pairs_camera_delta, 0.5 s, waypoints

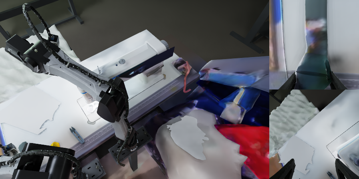R -330 -94 710, -21 -9 97, 96 16 22, 72. L -480 350 764, -21 34 91, 81 -46 36, 56. Camera 862, -2 -54 -84

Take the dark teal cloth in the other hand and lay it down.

R: position x=+0 y=+0 z=-1 rotation rx=-0.1 ry=-0.1 rz=+0.3 grip=-1 | L: position x=+24 y=+26 z=+9 rotation rx=-3.2 ry=+4.3 rz=-1.3 grip=+24
